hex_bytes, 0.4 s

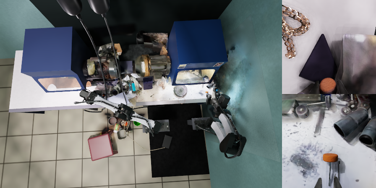R 575 1155 194, -4 77 64, 100 0 5, 13. L -342 1151 196, -2 95 31, 2 -31 95, 21. Camera 1190, 0 98 18, 100 0 0

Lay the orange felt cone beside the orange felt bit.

7B17F48728058047F7DC87E28186AD7F0805806E51
